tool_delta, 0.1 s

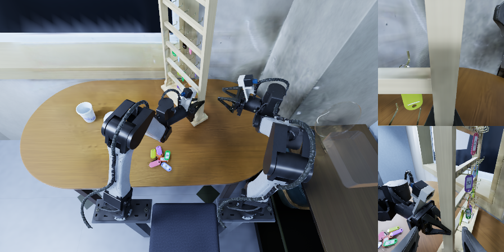R 144 595 541, -92 1 40, 40 6 91, 52. L 68 691 588, 82 0 57, 57 0 -82, 14. Camera 835, 2 83 55, 100 -2 0

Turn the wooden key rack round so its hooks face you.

R505488533513500496499 L499523470462500501486
